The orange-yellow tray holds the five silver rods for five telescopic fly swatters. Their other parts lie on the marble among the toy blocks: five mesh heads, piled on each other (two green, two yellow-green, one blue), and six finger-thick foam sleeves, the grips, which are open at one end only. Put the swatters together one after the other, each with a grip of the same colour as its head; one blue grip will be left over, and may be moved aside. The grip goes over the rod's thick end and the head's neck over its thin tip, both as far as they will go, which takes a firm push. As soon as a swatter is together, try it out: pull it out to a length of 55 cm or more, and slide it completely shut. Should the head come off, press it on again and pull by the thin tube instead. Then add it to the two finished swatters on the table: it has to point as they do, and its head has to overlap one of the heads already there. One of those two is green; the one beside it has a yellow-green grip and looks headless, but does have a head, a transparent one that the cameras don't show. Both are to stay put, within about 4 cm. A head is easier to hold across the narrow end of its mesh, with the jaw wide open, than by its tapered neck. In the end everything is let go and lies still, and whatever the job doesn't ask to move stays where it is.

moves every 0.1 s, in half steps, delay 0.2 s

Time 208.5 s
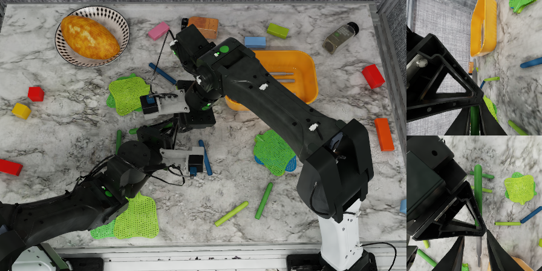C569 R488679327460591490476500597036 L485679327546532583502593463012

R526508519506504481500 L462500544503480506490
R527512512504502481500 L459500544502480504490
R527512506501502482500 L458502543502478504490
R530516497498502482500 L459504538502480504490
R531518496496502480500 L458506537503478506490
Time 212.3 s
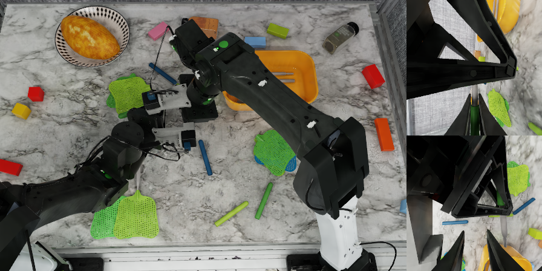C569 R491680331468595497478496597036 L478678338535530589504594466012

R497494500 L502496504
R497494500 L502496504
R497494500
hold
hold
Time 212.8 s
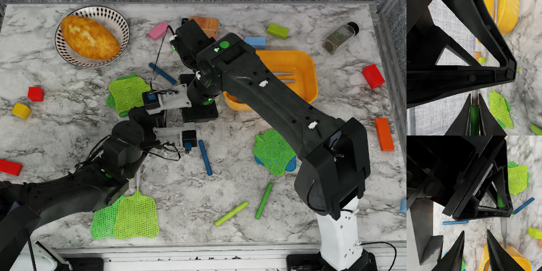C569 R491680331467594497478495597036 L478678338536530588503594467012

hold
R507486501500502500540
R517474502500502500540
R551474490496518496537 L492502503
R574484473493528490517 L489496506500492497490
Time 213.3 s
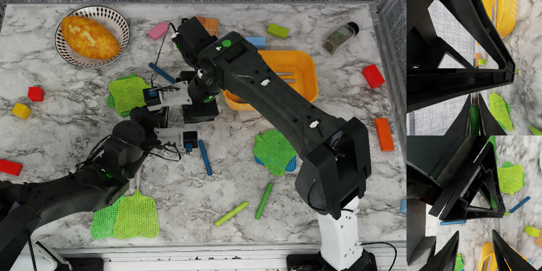C569 R493678335466594501482492598075 L480678338538531587501594466012

R616518463487554488509 L477496492501496496490
R640554455481572482500 L462496479501496496490
R651584458478584482500 L437496447501504493490
R643584493490594485500 L436502410501518493490
R627578519500590489500 L451504408500526494490
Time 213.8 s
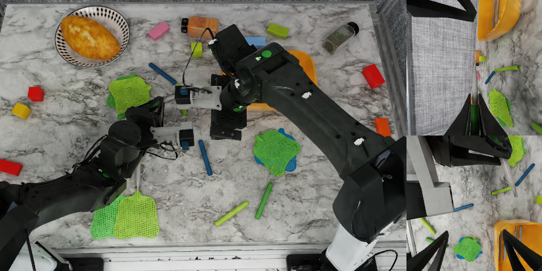C569 R515681325473596502512502599091 L473678337533529590505594468012

R611572527505582491500 L476504423500528494490
R576572533508558494500 L505510447499528499490
R554572536510542495500 L518520460494526503490
R528556537511524497500 L523526469493522505490
R517544535510514498500 L522524471495520506490
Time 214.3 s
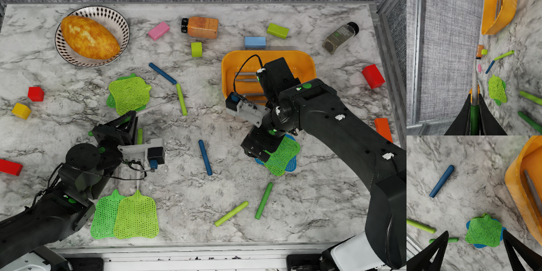C569 R537697323482598507556504582091 L463675328538524589509595470012

R508530529508508497500 L517524472495518506490
R508526521504506496500 L517524472495516506490
R508526515500504494500 L515520478495514506490
R509526511498502493500 L512512484496510504490
R510526510498502493500 L508508491497506503490
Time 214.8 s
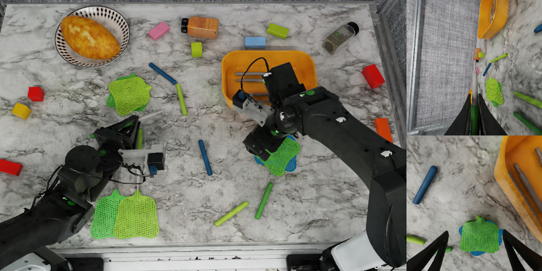C569 R538699326481597513561501579091 L464677326543526587507595468012

R510524510500502494500 L503508494
R509518508 L501508496
R506512505 L501506499
R504506501
R501504499
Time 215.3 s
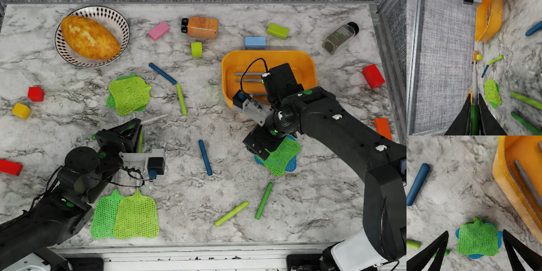C569 R539702327483598513562500579091 L465678324545527585505594467012

hold
hold
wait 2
R507512498499504499500
R514522499499508499500
R516530501499508499500
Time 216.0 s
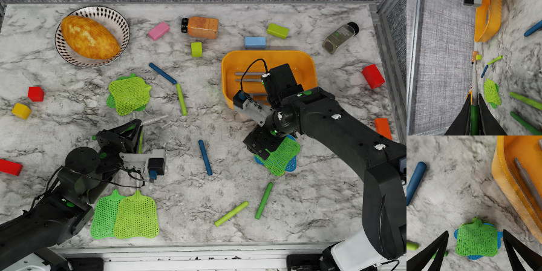C569 R539702327484598513562500579091 L465678324545528585504594467012

R511530502500506500500
R504518504
R502514504
R502510504
R500508503
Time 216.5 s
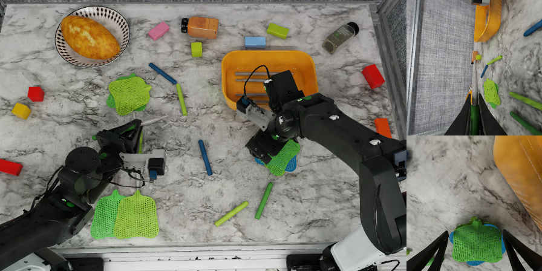C569 R542708326485598512564500577091 L465678324545528585504594467012

R501508501
R503508500
R506506497
R507506495
R507502495
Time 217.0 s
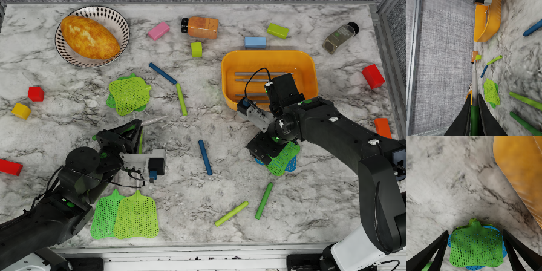C569 R542710326485598513564500576091 L465678324545528585504594467012

R507498495
R504494498
R501492501
R497490503
R497490503
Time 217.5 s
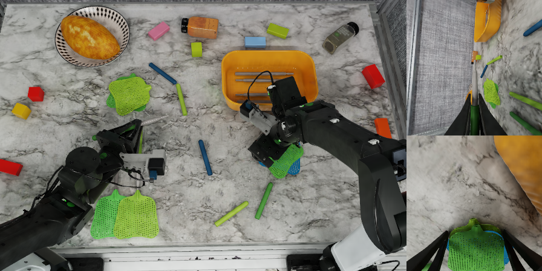C569 R544711325485598512565500576091 L465678324545528585504594467012

R497490503
R497490503
R497490503
R497490503
R497490503
R497492503
R499496501
hold
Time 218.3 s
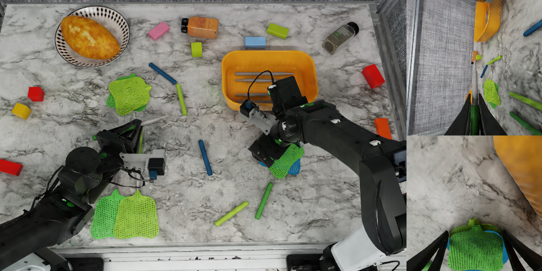C569 R544710325485598513565500576091 L465678324545528585504594467012

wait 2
R499496499500502500500
R500494500500504500500
R501492499500506500500
R504492496500508500500
R508494491497508500500
R512500487497508500500
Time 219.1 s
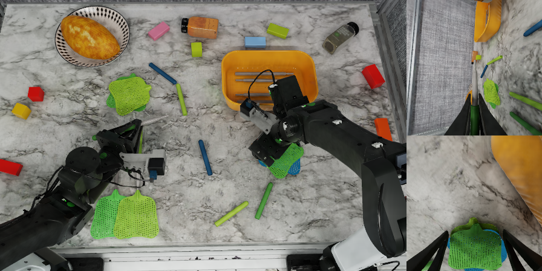C569 R543709326484598515565499576091 L465678324545528585504594467012

R512506487496506499500
R509510487496506499500
R504508493
R504508496
R503506497
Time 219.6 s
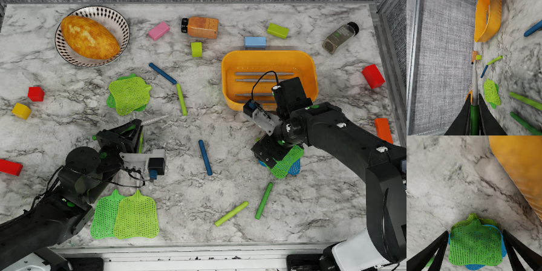C569 R545709324485598514566500575091 L465678324545528585504594467012

R503506497
R503504497
R503504497
R503504497
R503504497
R501504499
R501504499
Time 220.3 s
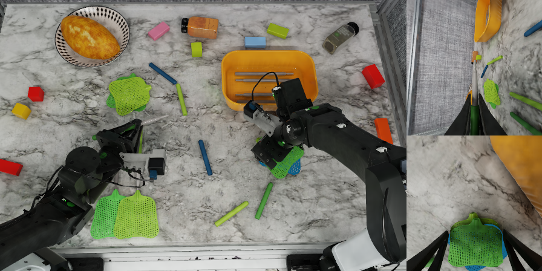C569 R545709324485598514567500575091 L465678324545528585505594467012

R503504497
R503504497
R503504497
R503502497
R503502497
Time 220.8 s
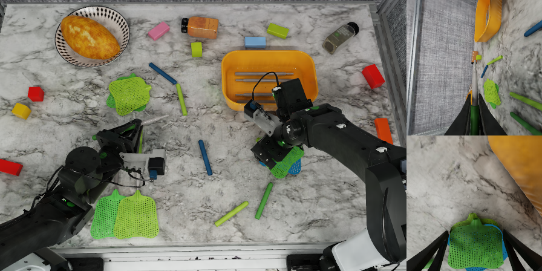C569 R545709324484598515568500574091 L465678324545528585505594467012

R503502497499500499460
R501502499499500499460
R500502497499498499460
R501502499499498499460
R501502499499498499460
hold
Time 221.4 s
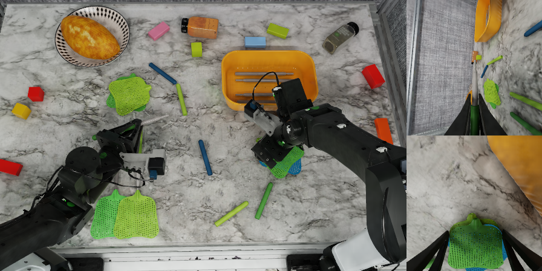C569 R545709324484598515568500574089 L465678324545528585505594467012

hold
R501486499
R500468497499496499490
R486432503500482500490
R468398514504470501490
R426378532510444507490
R394382532509424508490
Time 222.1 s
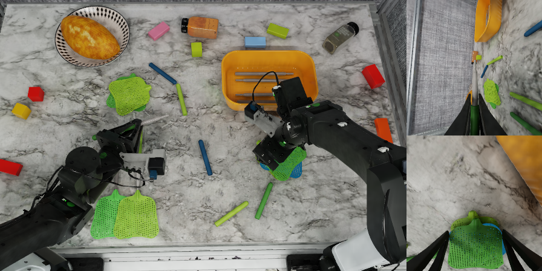C569 R545705323486599510565501576089 L465678324545528585505594467012

R364402524503404508490 L507500501
R353428517496394507490 L514500502
R356446508492394506490 L527498506
R362448505492396506490 L532498510
R379456492493418505490 L526496510
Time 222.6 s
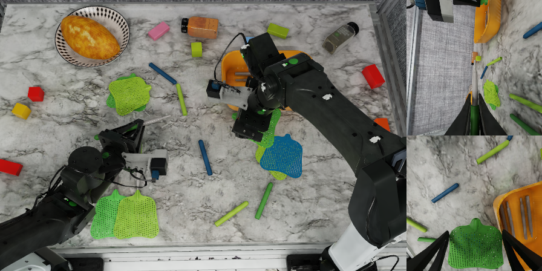C569 R520685334478597506516498599089 L467678325546528584504594466012

R395466481492436503490 L517496508
R429484467490462502490 L504496504
R452494469490478502490
R476500475493490502490
R483496489496494504490
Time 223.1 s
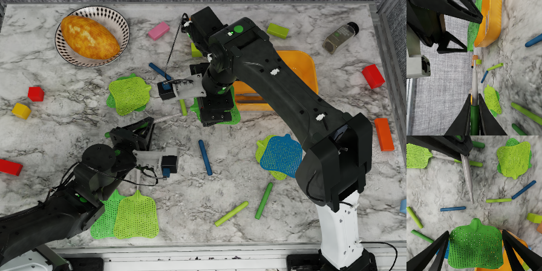C569 R501679335477597496479499598089 L472678326546528584504594467012

R483496495497496506490
R481496496497496506490
R480496498500496506490
R480496501500496506490
R483498498500496506490
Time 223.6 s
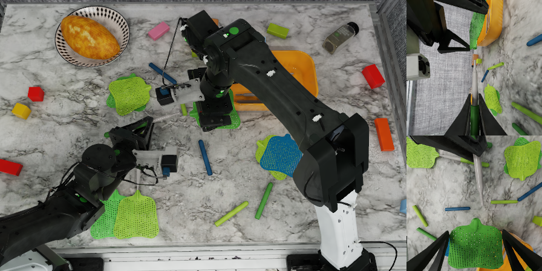C569 R501679333478597494478501598089 L471677326545528585504594467012

R487498499499496504490
R493500499
R496500502
hold
hold
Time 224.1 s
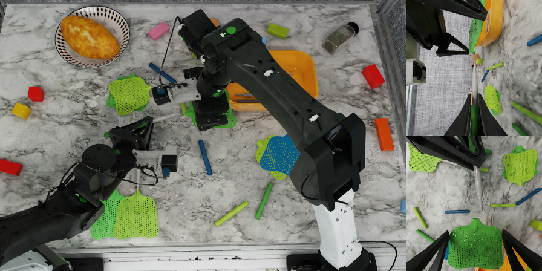C569 R498679333476597493476501597089 L471677326545528585505594467012

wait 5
L500500497503506497490
L501498493503514494490
L501498490503518494490
L499500486501522496490
L505502486501518499490
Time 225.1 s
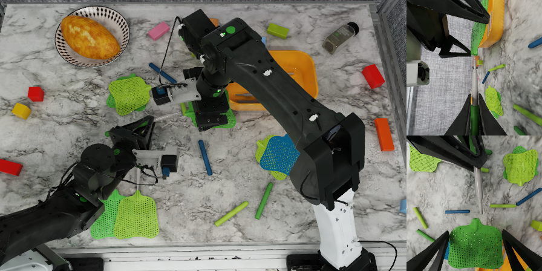C569 R498679333476597493476502597089 L471676326548525584506595468012

L509502487500514500490
L508502488501510501490
L503504491500506503490
L500504494
L500506494
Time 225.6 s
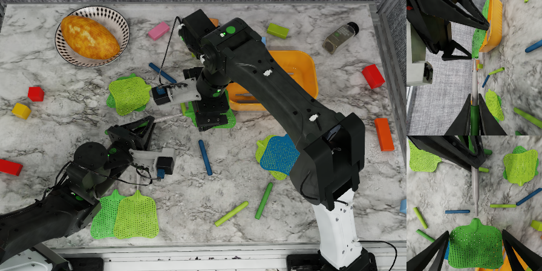C569 R498679333476597493476502597089 L472676325554524581506594468012

L500506494
L500506494
L498506496
L498504496
L497502497
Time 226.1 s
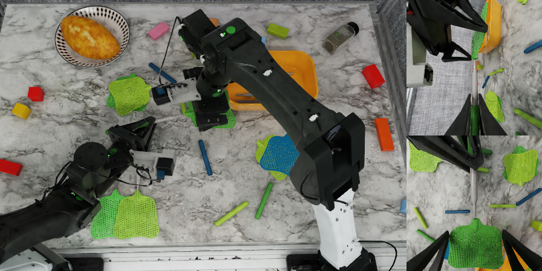C569 R498679333476597493476502597089 L473676325555524580505595468012

hold
hold
hold
hold
hold
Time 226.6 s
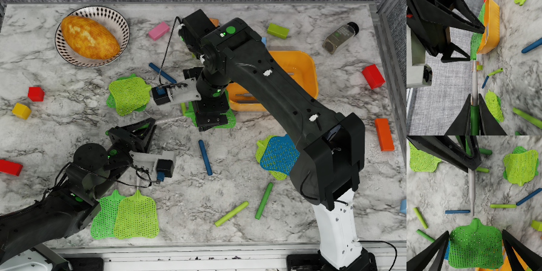C569 R498679333476597493476502597089 L473676324555524580505595468012

hold
L500504500
hold
L500504500
L497506500
L497506500
L497504500
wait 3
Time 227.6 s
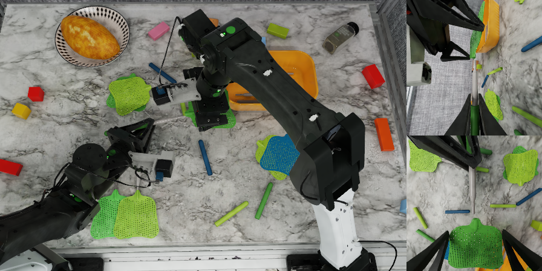C569 R498679333476597493476502597089 L472677324555525580504595468012

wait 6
R499500499
R496500496503500497490
R491500492
R487500488501498499490
R487500488500498500490
R488500489
R493500493
R493500493
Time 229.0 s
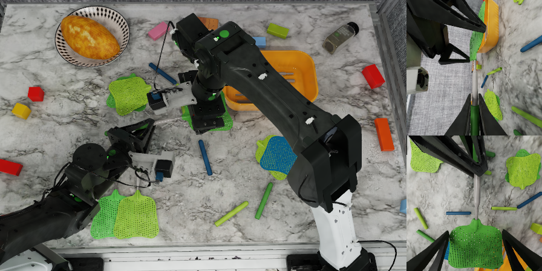C569 R496679331477597493473501596089 L472677324555525579504594467012

R495500493
R497500494
R497500494
R497500494
R497500494
R497500494
R498500496
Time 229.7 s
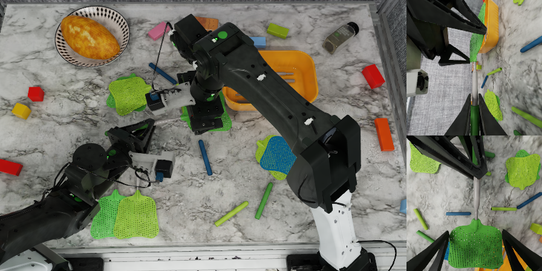C569 R496679331477597493474501597089 L472677324555525579504594467012

R500498494
R498498496
R498496496
R498496496 L501496501
R500496497 L501496501
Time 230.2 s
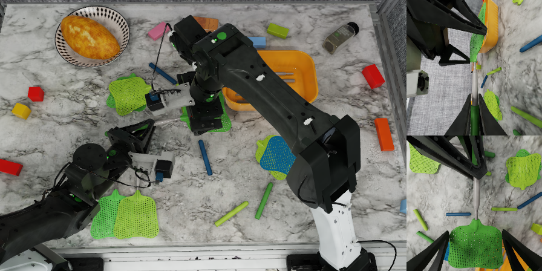C569 R496679331478597493474501597089 L472678324555525579504594467012

R484494488496498510490 L514492497503508497490
R469492477492498517490 L526488489504514496490
R446484464490494526490 L543482483504522493490
R425468452487488532490 L557470477507530490490
R409458443486484539490 L568460473508534488490
R393450433483480544490 L581454466508540486490
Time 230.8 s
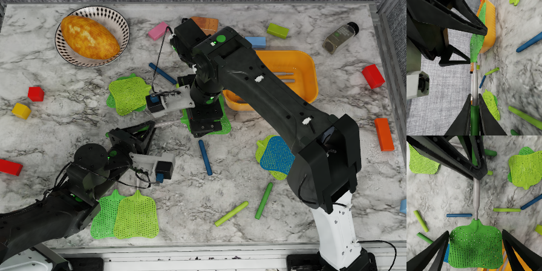C569 R496681330477597492476503597089 L473679324556527578503594465011

R391450435483480547490 L579452467509540487490
R387448436485480549490 L578450469509540484490
R386446441486480550490 L574450470509538484490
R387446442486480550490 L574448470511538485490
R389446446489480550490 L571448473511536485490
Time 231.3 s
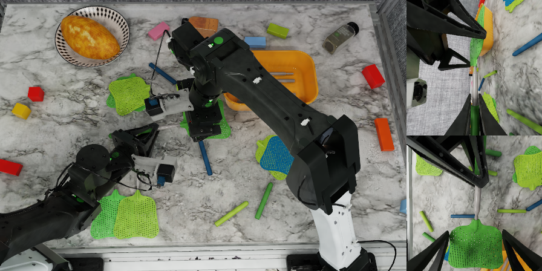C569 R495681327478597488476506597089 L474680323559528576502594465011

R392448449489480550490 L568450476511534485490
R421460473496486537490 L545458490510520490490
R446470494502492527490 L524466503508508491490
R474478511508496515490 L503474514507496495490
R501488528513500504490 L483482525507484498490
R501488525511500502490 L485482522507486498490
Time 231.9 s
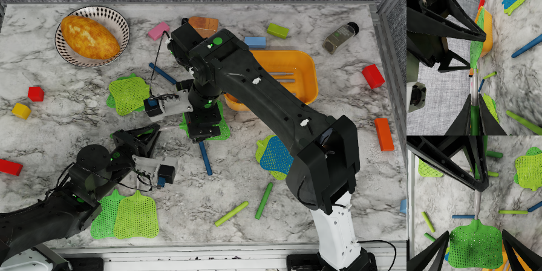C569 R495681327478597488476506597089 L475679322559527576502594465011

R501488520509500503490 L492482517506490497490
R503488517507500501490 L496484513506494497490
R505488515507500501490 L499484513506496497490
R506488514507500501490 L500484511506496497490
R506488514507500501490 L499484510506496497490
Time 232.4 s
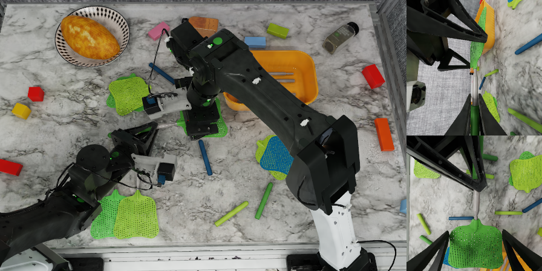C569 R494681329476597491476503597089 L474679323557527578503594466011

R506488511506500500490 L499484510
R506488508 L500484508
R506490505 L502486507
R506494503 L502490504
R504498498 L503492503
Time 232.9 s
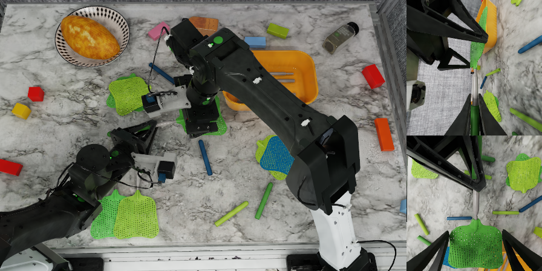C569 R493680330475597493476501597089 L473678324555525579504594467011

R504500498 L501494501
R506500497 L501496501
R504502496
R504502496
R504502496
R504502496
R503504497
R503504497
R503502497
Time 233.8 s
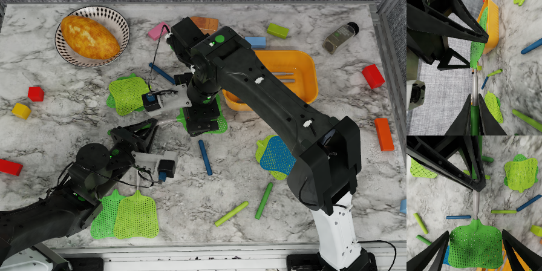C569 R494679330475597494475500597089 L474678325556524579504595468011

R506504503500488497490 L496500502500498500490
R509504508501478496490 L494500503499496501490
R530508517501474493490 L473504502499492501490
R553520522500476489490 L450516498496490504490
R574534523495484487490 L429528489492490506490
R596538520492490485490 L416532482490490507490
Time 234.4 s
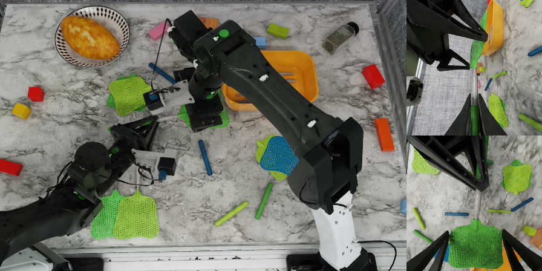C569 R494675332473596495466495594089 L473674326557520580507596471011

R611538516491494483490 L411530475490492507490
R619528513494496483490 L410522474492494506490
R624518514495496485490 L408514475496496504490
R624516514497496486490 L407514477496494504490
R625520512495496485490 L408518475494494503490
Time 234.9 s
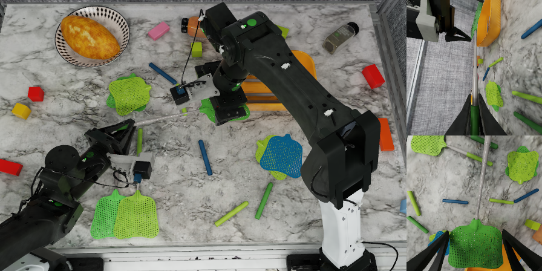C569 R510677337474596493463497593089 L458675323555523580506595470011

R625524509494496483490 L414524472492496503490
R619524507494496483490 L420526472490496502490
R615522503492496485490 L427530473489496500490
R603520500492496485490 L438532473487498499490
R595518498492496485490 L447534475486498498490
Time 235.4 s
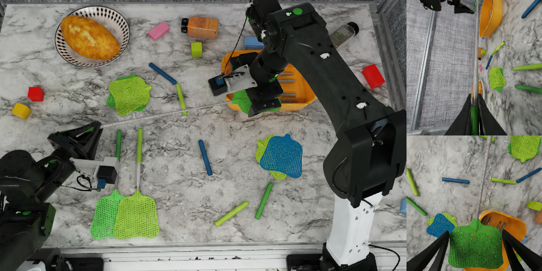C569 R528678342474596494463496593089 L441673320554520582504596473011

R566518493494500486490 L468536479486498498490
R545516490492504488490 L487536482484498496490
R513512483494518492490 L511534485484502496490
R491508481496530496490 L524532486484504494490
R490508485497528497490 L522532488484502494490
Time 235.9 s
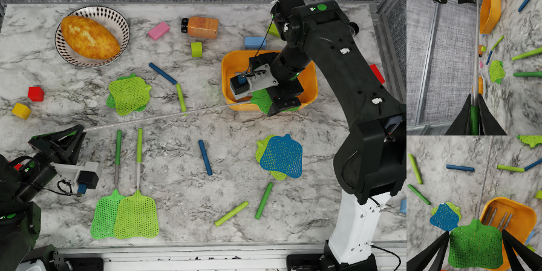C569 R535678341475596491464499593089 L436673318555519581503597475012

R490506499500522500490 L514532488484498494490
R485506505500512503490 L508534488481498494490
R482508502499506504490 L507536487481498494490
R482506502499504504490 L507536487481498494490
R482506502 L507534487481498494490
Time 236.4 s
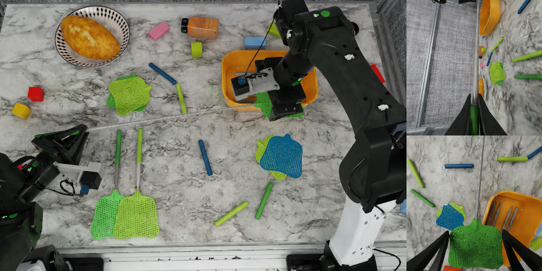C569 R538679339477597493474501597089 L437672319556519581502597476012

R483506501 L507534487481498494490
R483506498 L507532487484500494490
R486506498 L507526490488502495490
R489504498 L505516491493504499490
R492502500 L504510496
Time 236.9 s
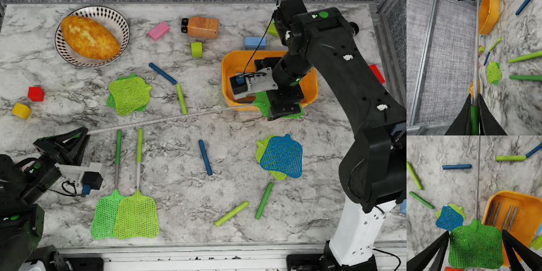C569 R537679340477597494476501597089 L437675318554522581506595469012

R493500502 L504506496
R493500502 L504502498
R493500502 L504500498
R493500502 L504500498
R496500502 L504498498
